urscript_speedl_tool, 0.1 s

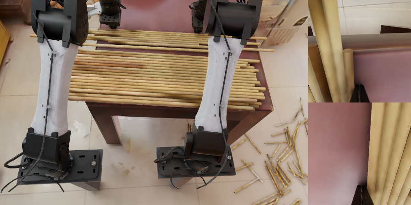R 186 595 614, 0 99 14, -4 14 -99, 3. L -128 595 624, -1 99 14, 3 -14 99, 3. Camera 608, 4 89 46, 100 -4 0

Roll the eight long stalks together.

speedl(in_tool([0.003, 0.000, -0.002, 0.00, 0.00, 0.00]), a=5) # right
rq_move(246) # right
speedl(in_tool([0.000, 0.000, 0.000, -0.02, -0.02, 0.00]), a=5) # left
rq_move(244) # left
